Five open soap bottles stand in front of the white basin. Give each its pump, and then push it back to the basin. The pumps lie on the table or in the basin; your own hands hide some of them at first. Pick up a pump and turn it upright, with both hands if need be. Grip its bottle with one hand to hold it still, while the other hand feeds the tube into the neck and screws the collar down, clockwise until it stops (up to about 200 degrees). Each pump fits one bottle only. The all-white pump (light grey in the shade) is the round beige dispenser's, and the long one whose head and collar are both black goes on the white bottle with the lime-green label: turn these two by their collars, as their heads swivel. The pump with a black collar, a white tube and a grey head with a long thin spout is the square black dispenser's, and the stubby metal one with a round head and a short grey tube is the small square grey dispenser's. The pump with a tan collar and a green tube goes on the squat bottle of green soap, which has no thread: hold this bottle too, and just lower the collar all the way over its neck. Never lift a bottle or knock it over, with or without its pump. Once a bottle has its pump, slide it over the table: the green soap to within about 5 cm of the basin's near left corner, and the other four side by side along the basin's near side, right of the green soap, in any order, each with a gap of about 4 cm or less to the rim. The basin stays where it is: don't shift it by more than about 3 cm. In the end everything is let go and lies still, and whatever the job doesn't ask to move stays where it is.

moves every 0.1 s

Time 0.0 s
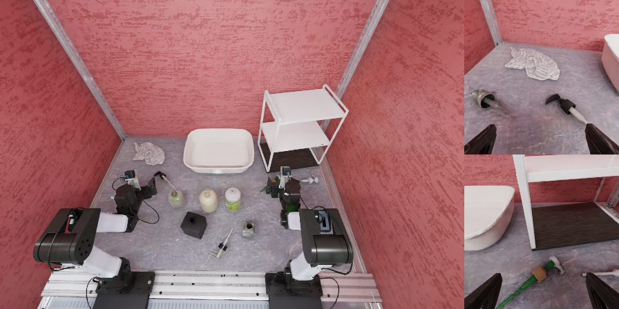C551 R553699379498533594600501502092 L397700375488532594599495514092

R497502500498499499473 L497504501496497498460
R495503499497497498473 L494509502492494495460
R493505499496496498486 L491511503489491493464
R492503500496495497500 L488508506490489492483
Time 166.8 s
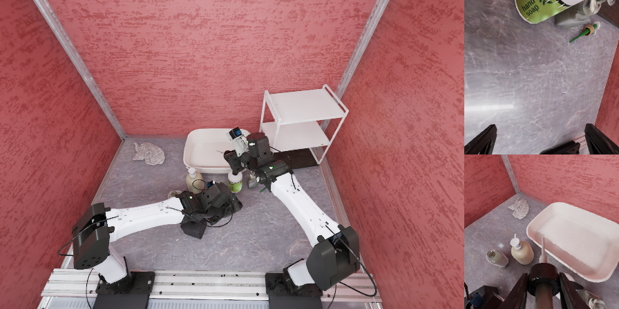C551 R494651373440549563576508565033 L499694334546581536581445521091

R487519485494491483490 L497524478511491507500
R487519485494491483490 L496523477512491507500
R488519484494490483490 L491522477513492508500
R488519482494490482490 L487523476514493509500
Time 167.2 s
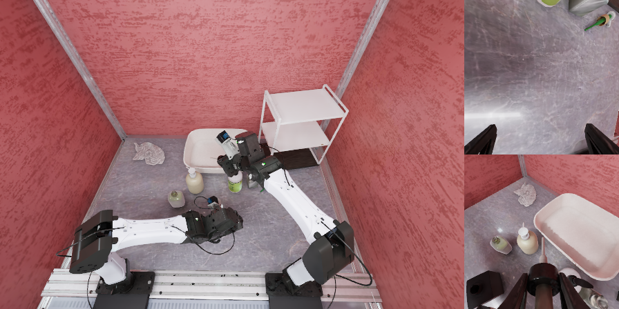C551 R488653368442559555569501572033 L499702323538581545584450518091

R490519482495490483490 L483523477514494509500
R488520479494489481490 L476520479517495511500
R487521477494487480490 L471517481520496513500
R492519483495490483490 L476510490517496511500
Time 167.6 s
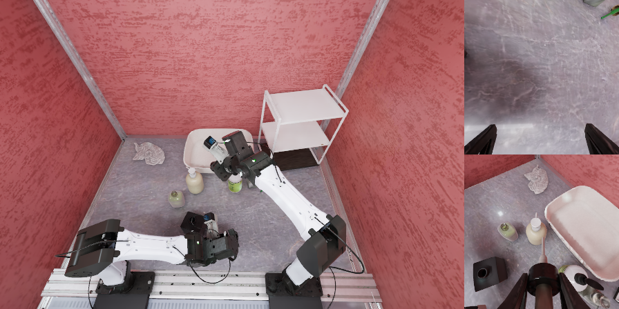C551 R483654363444568548561495579033 L494708314531578554589456513091

R493521480494489482490 L474504495518496511500
R493522477494489480490 L470503497520497513500
R488521473494486478490 L464506493522499517500
R487523469493484477490 L464506487523501519500
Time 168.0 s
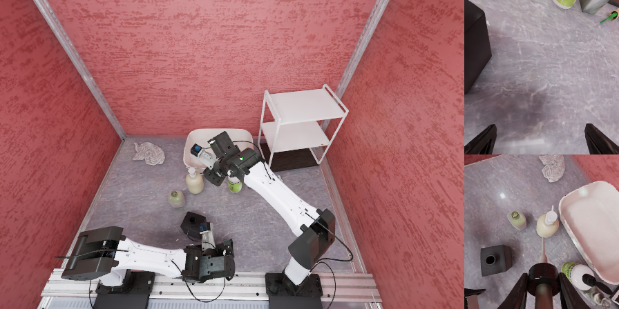C551 R475657355449578537546488588033 L487710308524570567593464504091

R491525469493484476490 L462504494524501519500
R494526469493484475490 L458506501525501520500
R496527468493484475490 L452509509526501521500
R497527467493483475490 L452509511527501521500
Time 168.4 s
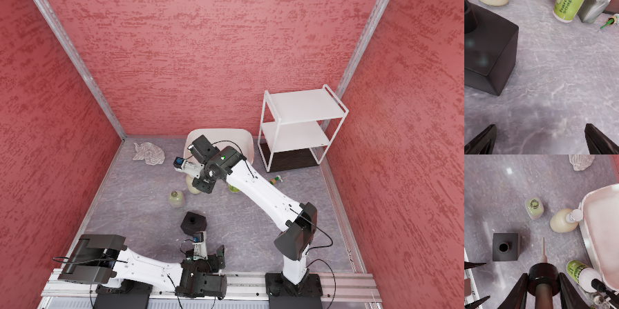C551 R468661346458587526528485595033 L478711306519558579597475495091

R498527467493483475490 L453507513528502520500
R498527467494483475490 L454504515528503518500
R496526470495484478490 L458500512527504513500
R497526475496486481490 L466497507524505508500
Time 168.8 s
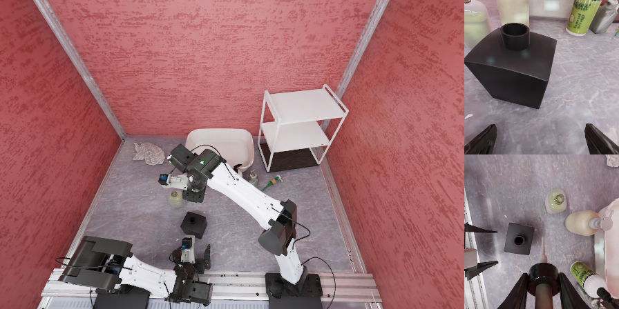C551 R462665337469594517508484598033 L464714309515542589599490488091

R498523481497489484490 L476494503521506505500
R503518488497493487490 L485493502517504503500
R507517493497496490490 L487495502514504503500
R511517496497498491490 L487497500513505504500
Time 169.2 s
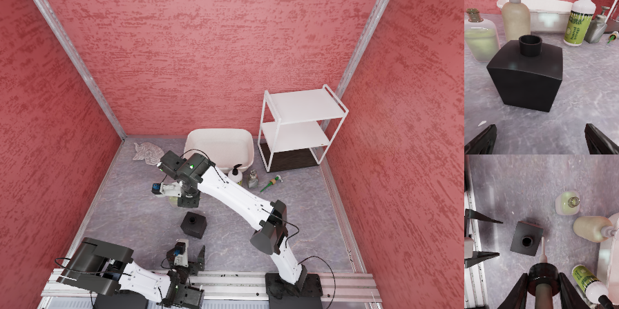C551 R459668333474596514499485599033 L460713308520532593598491483091

R512517497497499491490 L484501500512505506500
R512517497497499492490 L485501499511505507500
R511516497497499493490 L487501500511504506500
R511517497497499493490 L487501500510504506500
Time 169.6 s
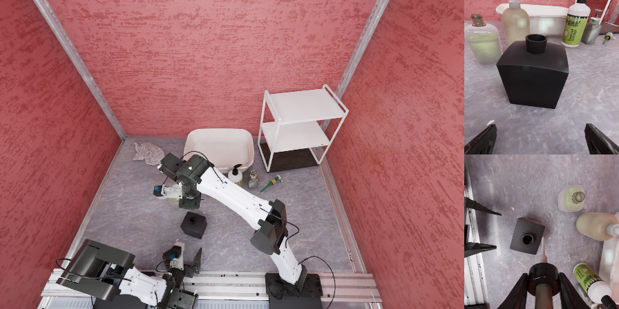C551 R461671333477597513499486599033 L457714307524527593597493478091

R510513497498500494490 L486501500510504507500
R509509498499500495490 L488500500509503506500
R509507498499500496490 L490499501509502506500
R509504498499500496490 L491498503508502507500
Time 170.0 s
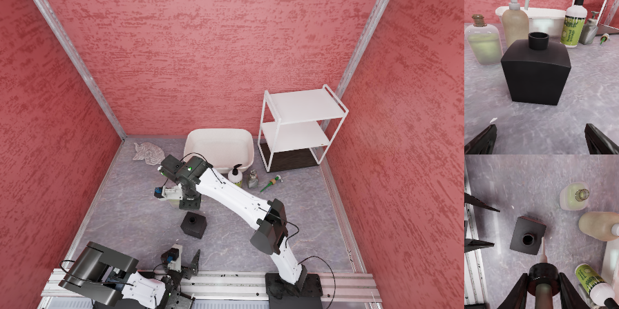C551 R461673333479597512498487599033 L456714306526525593597492475091

R509503497499500496490 L491498504508501507500
R509502497499500496490 L491498504507501508500
R509502497499499496490 L493497503507501507500
R509502497499499496490 L493498502506501507500
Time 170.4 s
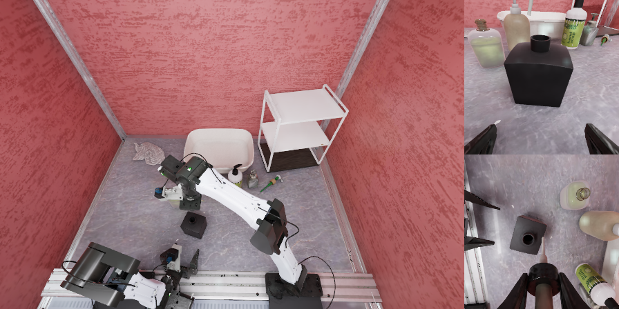C551 R461673333480597512498487599033 L455714307526522594597496475091

R508502497499499497490 L495499502504501506500
R506501498 L497499501503501503500
R504500498 L498499501
R502497500
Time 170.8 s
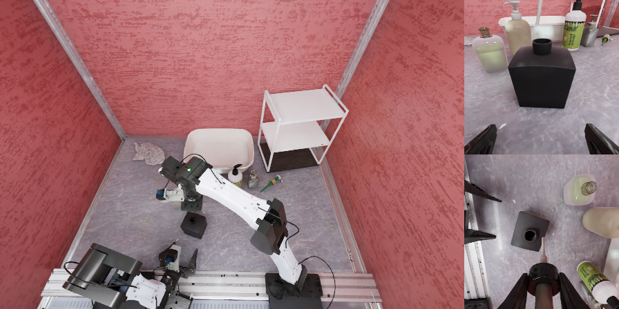C551 R463674332482598511497488599033 L454714307526520595597500474091

R501497500
R500498500
hold
hold
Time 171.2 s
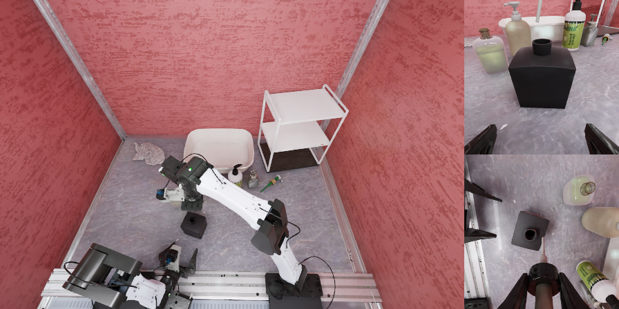C551 R463674332482598511497488599033 L454713307526519595596501474091

hold
hold
L512500509498501495500
L522500517497502492500
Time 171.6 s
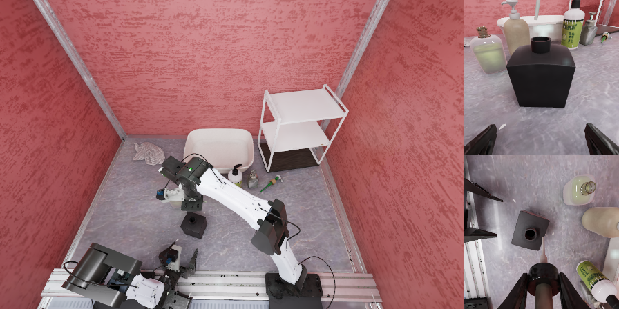C551 R463674332482598511497488599033 L453715309526520595596502473091

L528497519497502489500
L532496518497503490500
L527499517497503493500
L518501518498503496500
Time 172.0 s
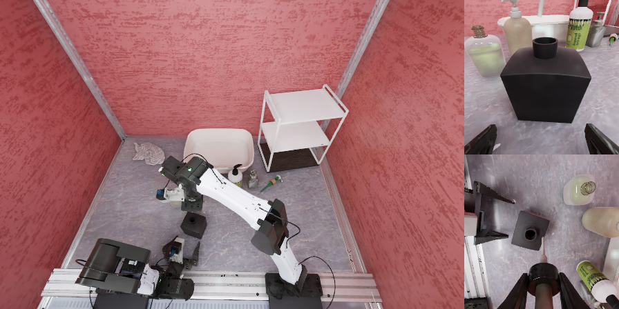C551 R463674332482598511497488599033 L455716314524519595597501475091

L516500514498503495500
L518498510498504493500
L517497508497504492500
L514499508497504494500
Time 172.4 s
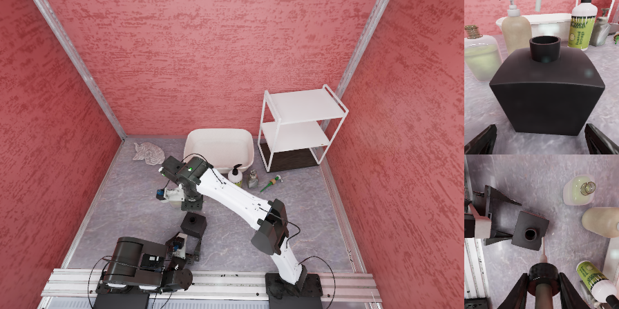C551 R463674332482598511497488599033 L456717319523519595597503476091

L512500507497503495500
L510501507498502495500
L508502507498502496500
L508502506498502496500
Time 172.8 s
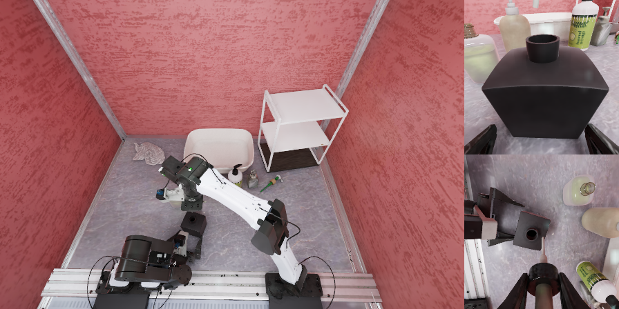C551 R463674332482598511497488599033 L457718321523520595597503476091

L508501504498502496500
L508499502498502496500
L508499501498502496500
L508500501498502495500
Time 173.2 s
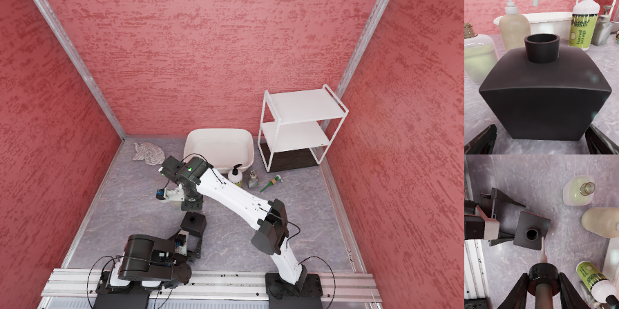C551 R463674332482598511497488599033 L457718322523520595597503475091

L508500501498502495500
L508499501498502495500
L506500500499502497500
L503500500
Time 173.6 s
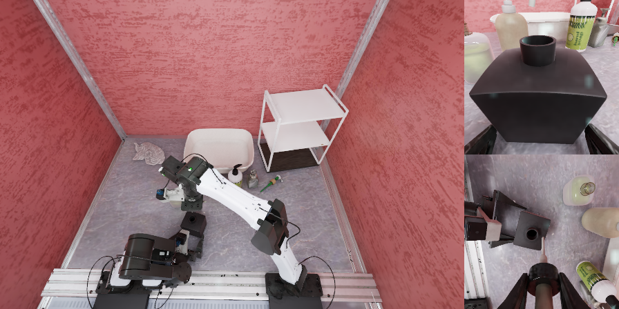C551 R463674332482598511497488599033 L458718322525520595597500474091

hold
hold
hold
hold
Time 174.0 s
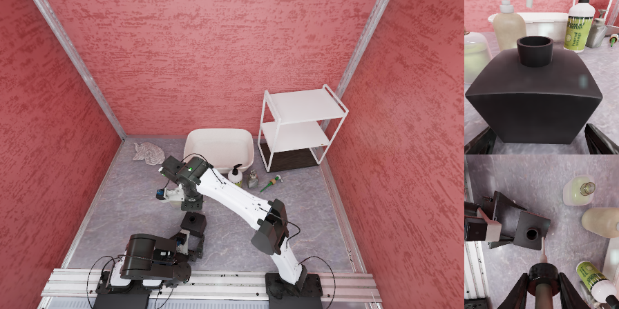C551 R463674332482598511497488599033 L459718322526520594596499473091

hold
hold
L499500500500499500460
L499500500500499500460
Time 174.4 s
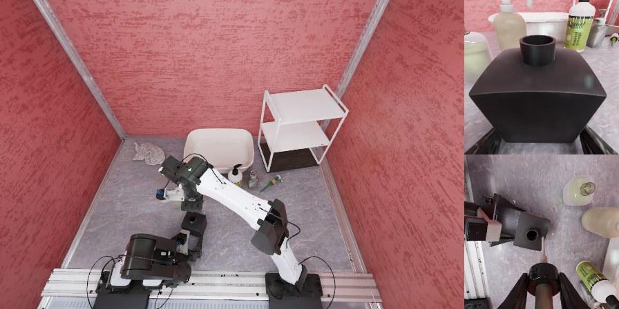C551 R463674332482598511497488599033 L459718322526520594596499473080

L499500500500500500460
L500500500500500500460
L500500500500500500460
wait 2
L497504501500496503490
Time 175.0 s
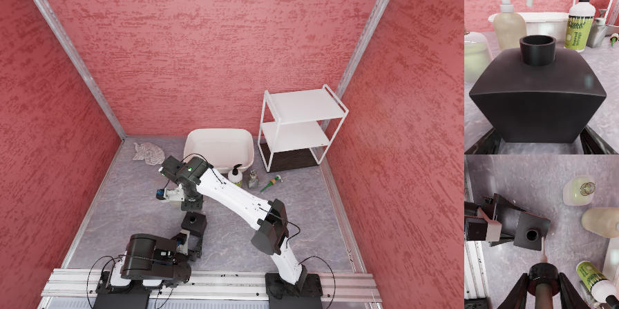C551 R463674332482598511497488599033 L459718322526520594596499474080

L494509503499493506490
L498508505499490506490
L502507506499488505490
L505506506499489505490
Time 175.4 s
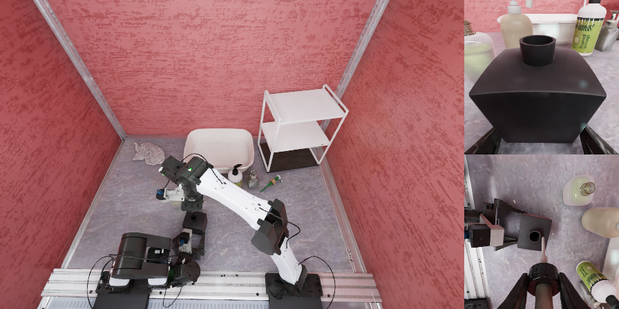C551 R463674332482598511497488599033 L461718324516519597599499484080

L504505505499491504490
L502504504498494503490
L501503503498495503490
L500503502498497502490
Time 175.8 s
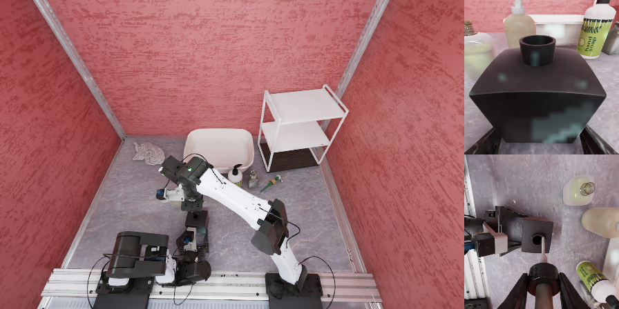C551 R463674332482598511497488599033 L463718325509519598600499491080

L502502502498498502490
L504501502498498501490
L506501503498498500490
L505501502
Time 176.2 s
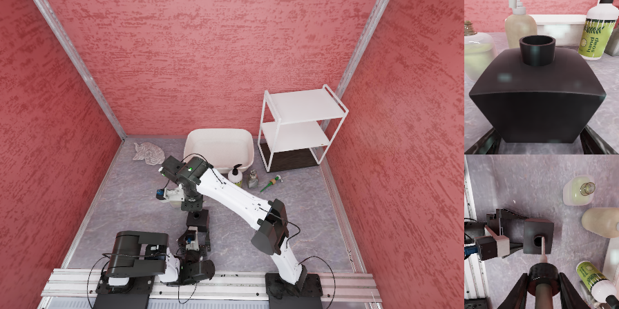C551 R463674332482598511497488599033 L464718326506519598600499494080

L502501501
hold
hold
hold
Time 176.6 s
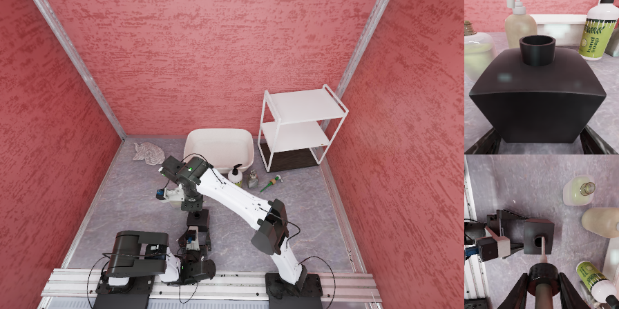C551 R463674332482598511497488599033 L464718326505519598600499495080

hold
hold
hold
hold
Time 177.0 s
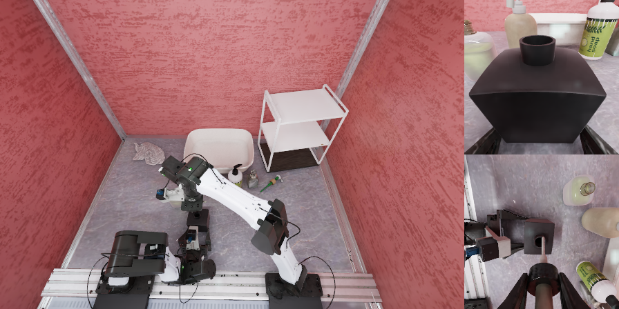C551 R463674332482598511497488599033 L464718326505520598600499495080

hold
hold
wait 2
R508502498500496498490
R516503496500491495490
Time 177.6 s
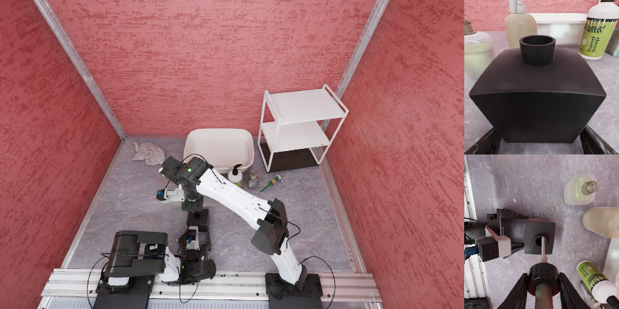C551 R463674332482598511497488599033 L464718326505520598600499495080

R513503496500491495490
R507498498501493498490
R503499500501496499490
R501502501
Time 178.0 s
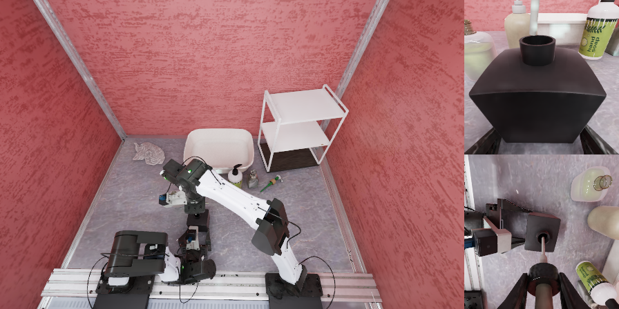C551 R465678331487599509489489599033 L464718326505520598600499495080

R501506501499499498490
R501510500498499497490
R497519502497499495490
R494528504495499493490
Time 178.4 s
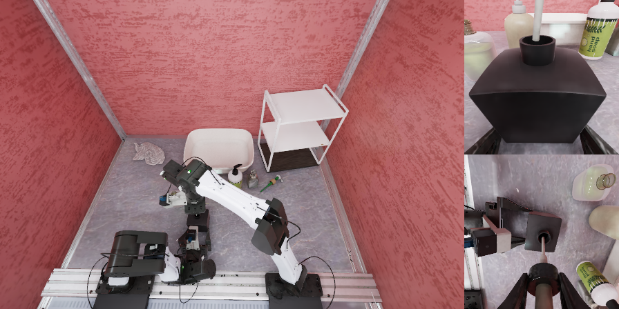C551 R466678331487599509488490599033 L464718326505520598600499495080

R492537506494499492490
R490538507495500493490
R493534505496500494490
R495529505497500496490
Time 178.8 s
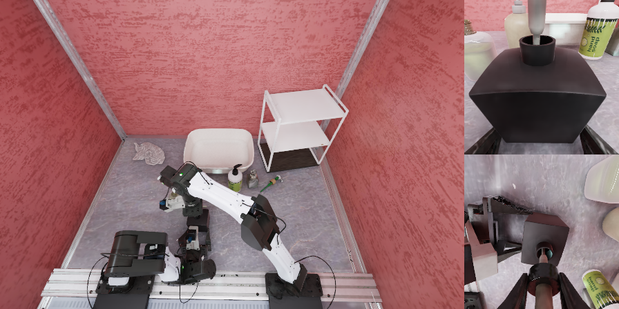C551 R463690332496600504487496599033 L464718326505520598600499495080

R496522503497500498490
R499520502498498498490
R500519501498496498490
R500519500498491498490
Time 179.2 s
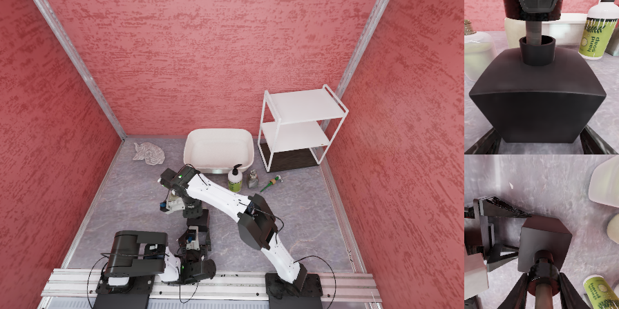C551 R463695333497600503485496599033 L464718326505520598600499495080

R500517501498487498490
R500516501499483498490
R500516501499481498490
R501517500498483498490
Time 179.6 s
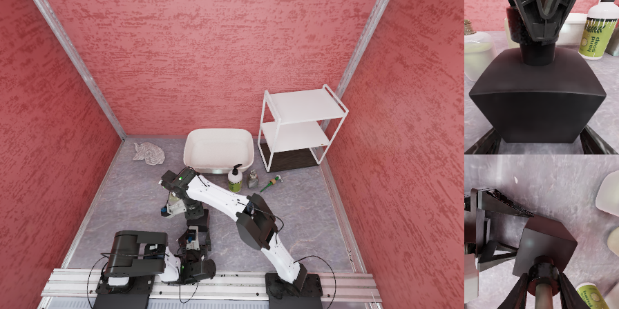C551 R463698333498600503471497596033 L464718326505520598600499495080

R500516500498485499490
R498513500498489500490
R499512500498493500490
R500512499498496499490
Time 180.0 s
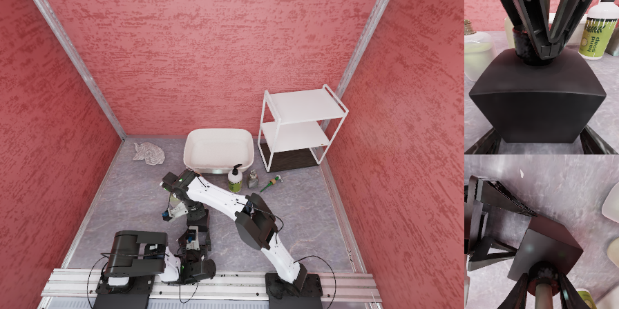C551 R463700333498600503462497592033 L464718326505520598600499495080

R500510499498498499490
R500508499
R500508499
R500508499
R500508499
R500508499
R500508499
R500508499
R500507499
R500507499
R500507499
R500508499
R500507499
R500509500498507499506
R501511500497515499500
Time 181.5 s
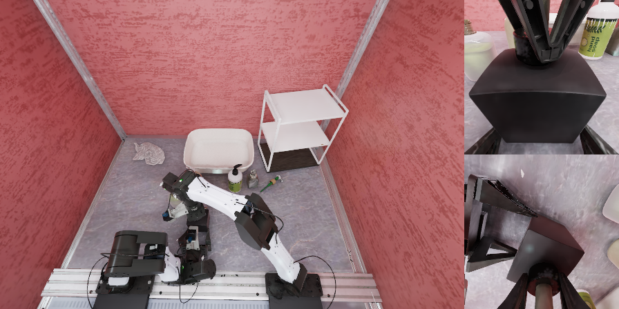C551 R463701333498600502462497593034 L464718326505520598600499495080

R501511500497532500500
R501510500497546500500
R501509500497556500500
R501508500497561499500
